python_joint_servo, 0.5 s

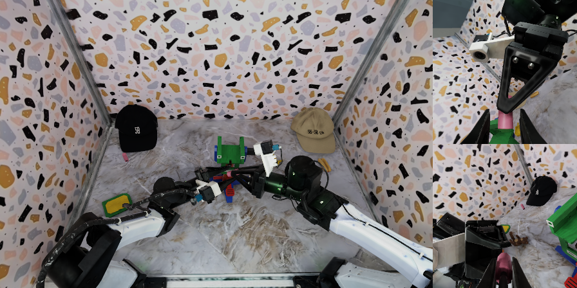R joints 40 64 46 6 -26 26, 242 -10 295, 41 89 -17, 75 -44 -50, 15. L joints -34 80 28 69 37 33, 244 13 287, 29 -92 25, -64 -38 -66, 32. Camera -139 70 867, 65 -3 -76, -2 -100 3
right.servo_j([0.692, 1.114, 0.812, 0.107, -0.450, 0.460])
right.gripper.move(0.015)
left.servo_j([-0.594, 1.392, 0.488, 1.197, 0.638, 0.568])
left.gripper.move(0.032)

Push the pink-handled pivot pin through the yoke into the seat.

right.servo_j([0.691, 1.114, 0.812, 0.108, -0.450, 0.460])
right.gripper.move(0.000)
left.servo_j([-0.594, 1.382, 0.490, 1.171, 0.640, 0.575])
left.gripper.move(0.003)
